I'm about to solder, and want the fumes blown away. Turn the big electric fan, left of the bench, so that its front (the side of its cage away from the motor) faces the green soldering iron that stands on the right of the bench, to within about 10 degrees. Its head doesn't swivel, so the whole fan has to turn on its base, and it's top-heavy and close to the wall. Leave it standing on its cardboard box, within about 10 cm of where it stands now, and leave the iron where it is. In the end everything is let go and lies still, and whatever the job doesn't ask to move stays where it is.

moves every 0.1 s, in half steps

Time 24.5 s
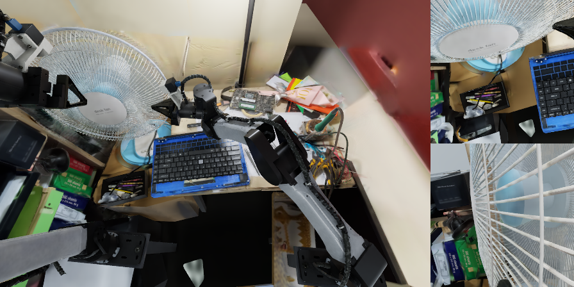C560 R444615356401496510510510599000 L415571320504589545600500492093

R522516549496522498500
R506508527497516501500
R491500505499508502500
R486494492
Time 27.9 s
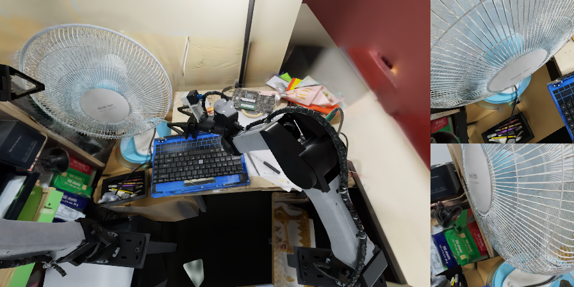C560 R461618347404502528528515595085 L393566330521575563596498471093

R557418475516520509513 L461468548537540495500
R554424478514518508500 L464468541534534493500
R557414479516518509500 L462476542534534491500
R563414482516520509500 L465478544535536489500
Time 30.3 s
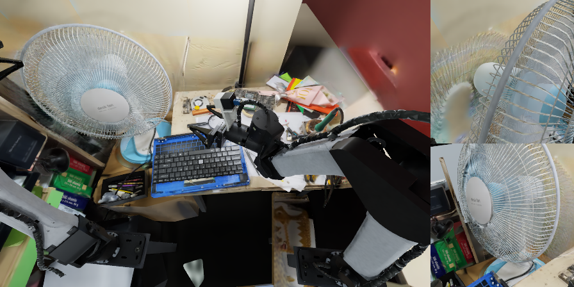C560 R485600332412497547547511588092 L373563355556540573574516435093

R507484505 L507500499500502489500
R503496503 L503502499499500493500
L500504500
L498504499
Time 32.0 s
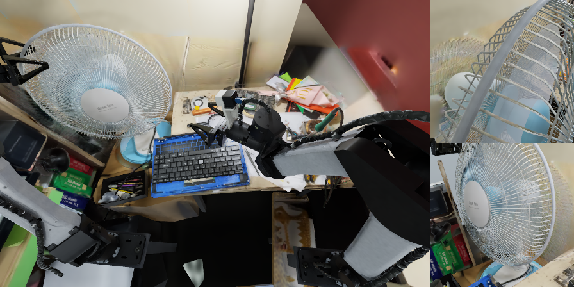C560 R486599333413497548548510587092 L383570360565538566569505428093

L512506512498504505500
L514508513497504503500
L514508513497504503500
L512510512
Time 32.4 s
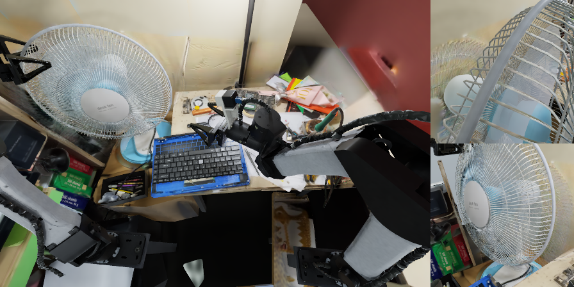C560 R486599333413497548548510587092 L384570361566538565569505427093

L514510513496502505500
L513508510
L511508509
L508510506497502503460
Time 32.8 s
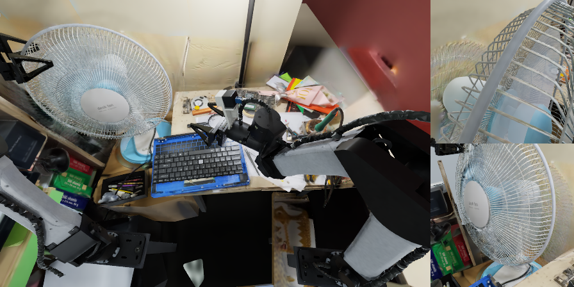C560 R486599333413497548548510587092 L385570362566538565568506427088

L507510505496502505460
L513508501493502501460
L512510503495502502460
L512508503495502502460
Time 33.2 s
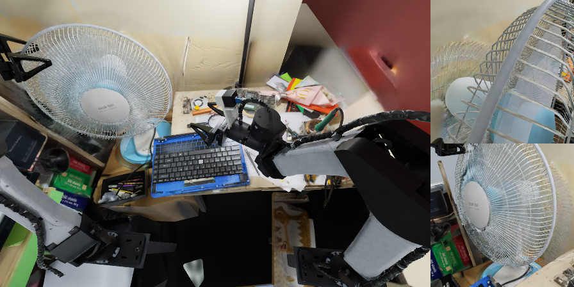C560 R486599333413497548548510587092 L384570362566538565568507427083

L510508502495502502490
L510508502
L510508502
L510508502
L510508502
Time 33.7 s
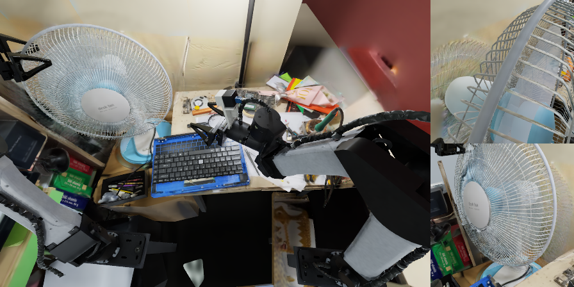C560 R486599333413496548548510587092 L384570362565539565568507427082

L509508504
L507508503
L508508501
L507508503
L509508504
L507508503
L507508503
L507508503
L510508502497500501490
L512508499497496501490
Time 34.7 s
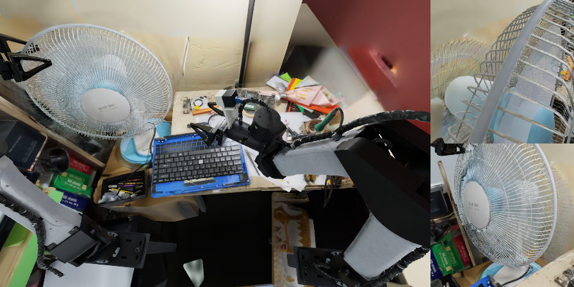C560 R486599333413496548548510587092 L384570362565539565568506427082

L515508496496490500490
L516508494496486500490
L517508492496480500490
L517508492493474501490
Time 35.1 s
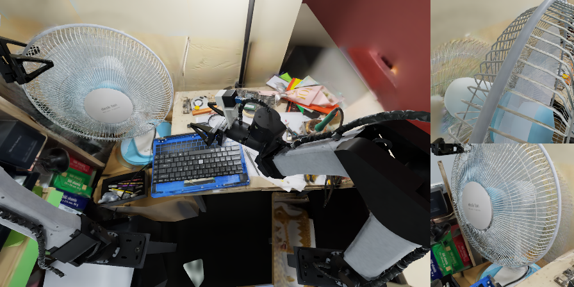C560 R486599333413496548548510587092 L387570359561538570574506432082

L516508494493470501490
L514508498493468501490
L511508500493468501490
L506508501495466502490
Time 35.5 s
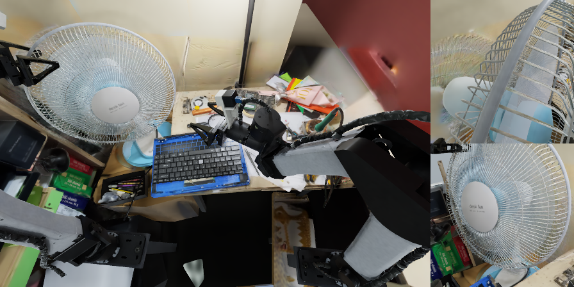C560 R486599333413496548548510587092 L391569356552540576581504442080

L502510501494464499490
L498510499496462500490
L496510500496462500490
L492510499495460502490
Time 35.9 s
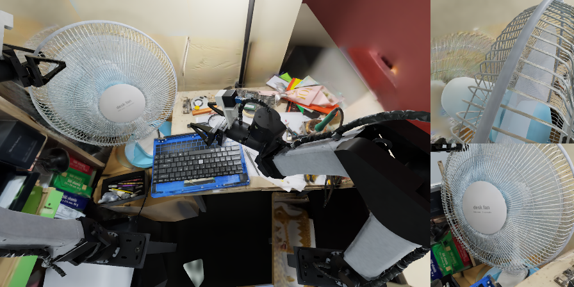C560 R486599333413496548548510587092 L396569355543540581588503452079

L487512499495458502490
L484512497495456502490
L481512498495454502490
L477514498495452502490
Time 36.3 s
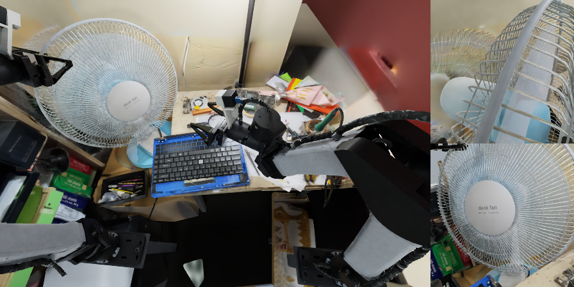C560 R486599333413496548548510587092 L400568354533541585593502463078

L473514497494450504490
L470514498494450504490
L467514496494448504490
L463516495494448504490
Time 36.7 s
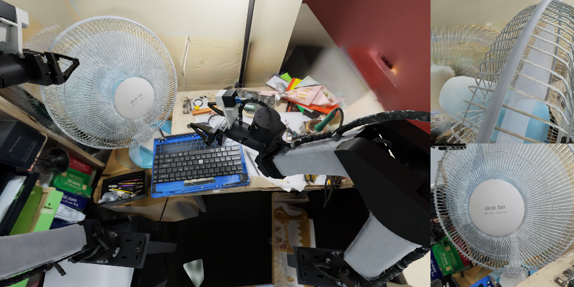C560 R486599333413496548548510587092 L404568353524543587596501473078

L461516494494446504490
L458518492494444504490
L453518492494442504490
L451518492496442505490
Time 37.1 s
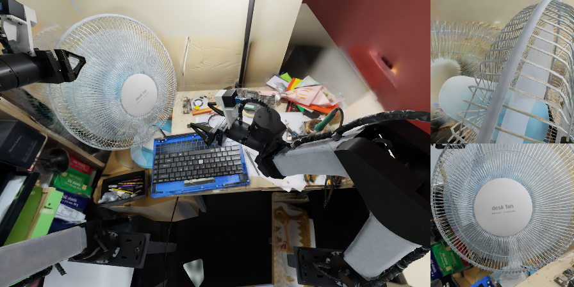C560 R486599333413496548548510587092 L408568353511544589599500487077

L448518490495444507490
L443520490493444506490
L437520490495452507490
L432520490495458507490
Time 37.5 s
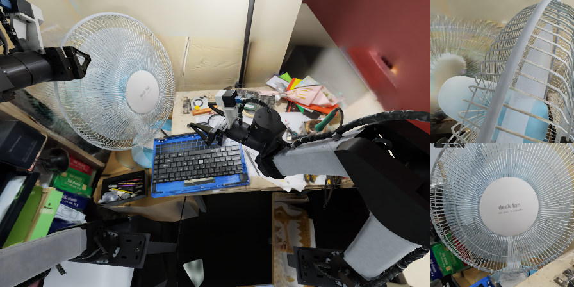C560 R486599333413496548548510587092 L411567353503545589600500497077

L432520490495464507490
L431520489495466507490
L431520489495466507490
L432520490495466507490
L433520488495466507490
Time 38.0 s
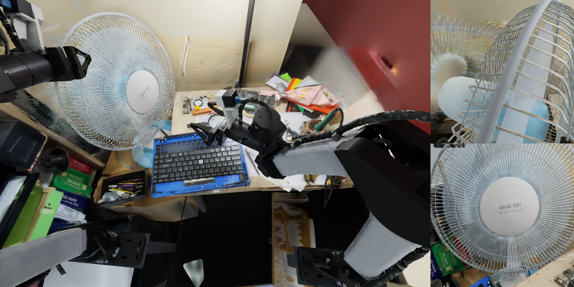C560 R486599333413496548548510587092 L411567353502544590600500498076

L435520489495468507490
L437520490492468508490
L440520487490470507490
L442520488490472507490
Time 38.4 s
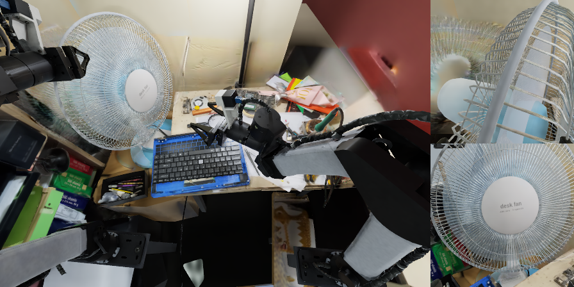C560 R486599333413496548548510587092 L409567353499543590600499501076

L445520487490474507490
L449520486490476509490
L457518488492480509490
L465516489492484509490
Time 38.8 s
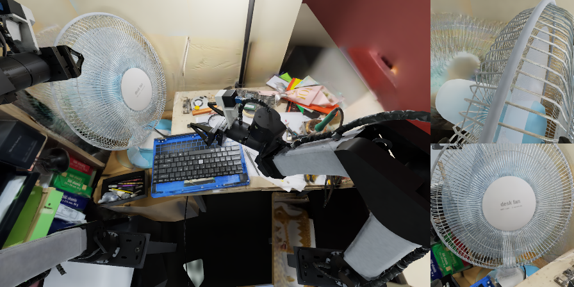C560 R486599333413496548548510587092 L405568353493543590600498508074

L474516489492490509490
L483514490492494509490
L489514491492498509490
L492514492492498509490
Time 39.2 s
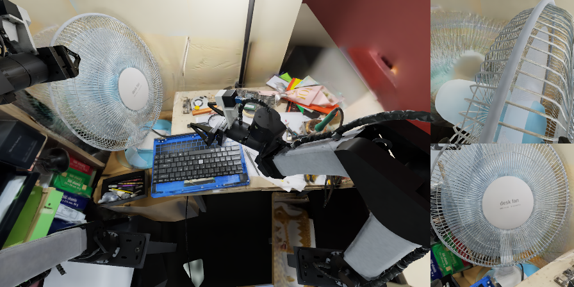C560 R486599333413496548548510587092 L403568353491543590599498512074

L492514492492500509490
L492514492492500509490
L492514492492500509490
L494514493492500509490
L494514493492500509490
L494514493492500509490
L494514493492500509490
L494514493492500509490
L494514493492500509490
L495506496496500505520
L497500501500500500520
L500494491500500500518
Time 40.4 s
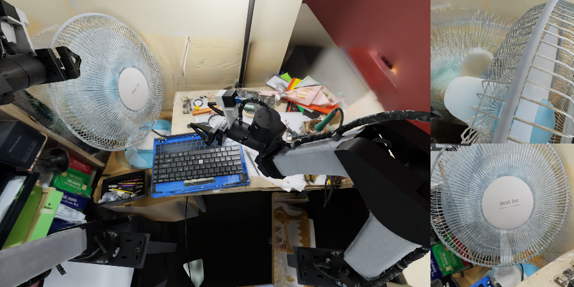C560 R486599333413496548548510587092 L401568352486545588599501515093

L516484488502506495500
L522462464503508493500
L528438440506510492500
L536398424512512492500
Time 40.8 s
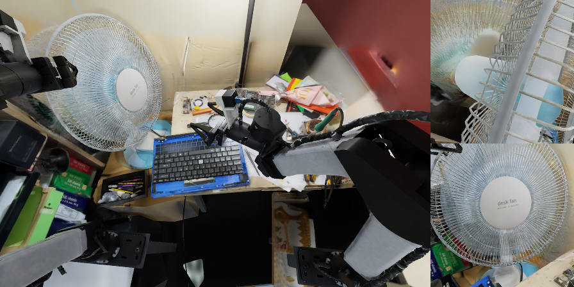C560 R486599333413496548548510587092 L399571346482552583598503519094

L549354423521516492500
L562348459533524490500
L572364495540530489500
L571400518539534486500
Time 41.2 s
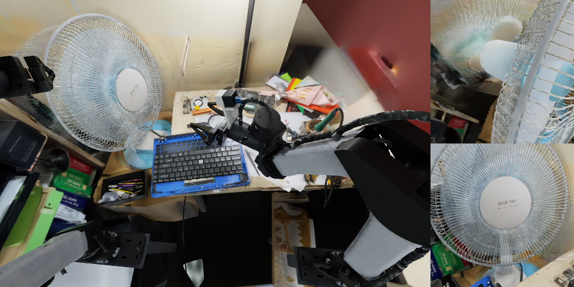C560 R486599333413496548548510587092 L396564331473558577596509527094

L569414532540534485500
L570406540544534484500
L570400544546534485500
L567400542546534485500
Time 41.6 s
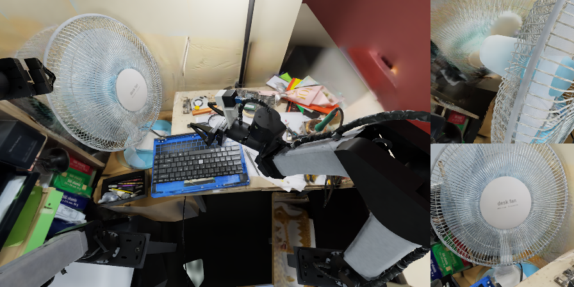C560 R486599333413496548548510587092 L397563331475558577596508526094

L561408540543532486500
L553428534536528487500
L544448530528524491500
L534462526520522494500
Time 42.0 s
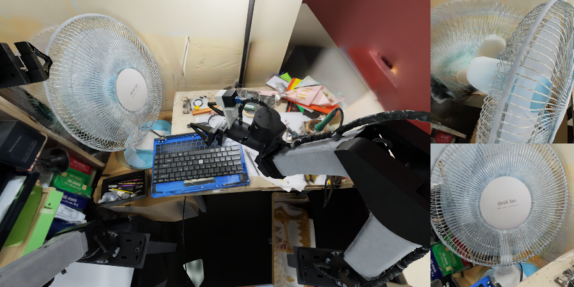C560 R486599333413496548548510587092 L401556333481550584598502521094

L526472520515518496500
L520482515511514496500
L513490510507510499500
L507496505
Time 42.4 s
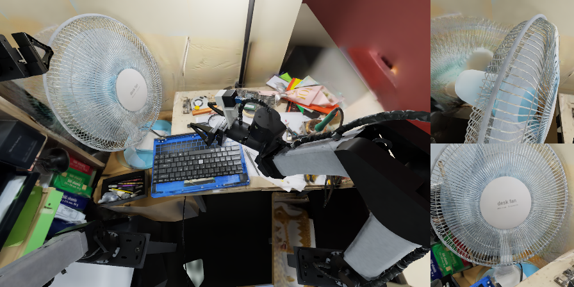C560 R486599333413496548548510587092 L404552336488544589599499514094

hold
L498506499
L498508499
L499508497
L498508499
L496508498
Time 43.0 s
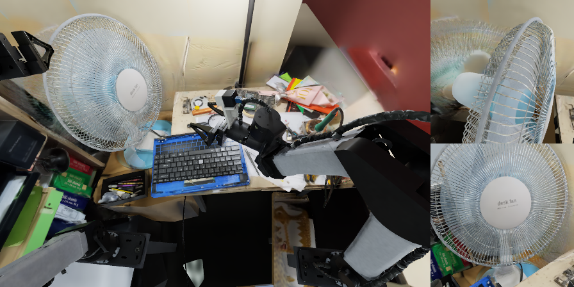C560 R486599333413496548548510587092 L404552336489543589599498513094

L496508498
L496508498
L498508499
L499508497
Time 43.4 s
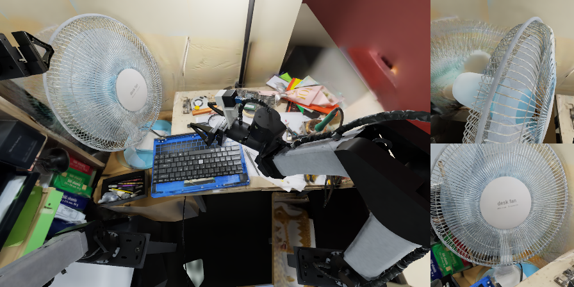C560 R486599333413496548548510587092 L404552336489544589599499512094

L499506497
L499504497
hold
hold
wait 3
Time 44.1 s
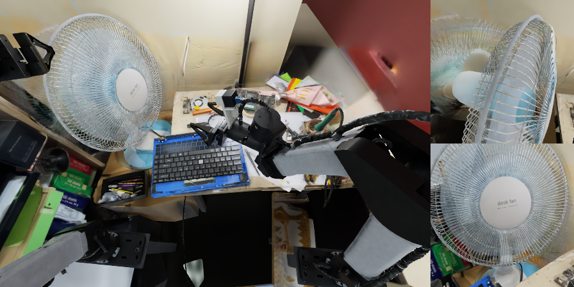C560 R486599333413496548548510587092 L404552336489544589599499513094

hold
hold
hold
hold
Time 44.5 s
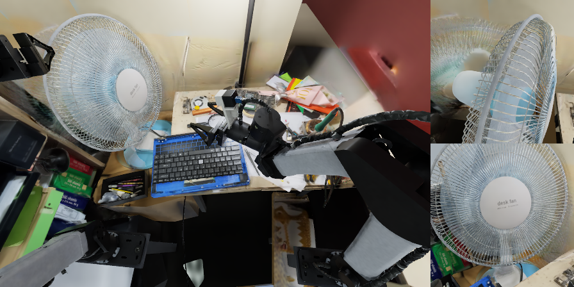C560 R486599333413496548548510587092 L404553336489544589599499513094

done
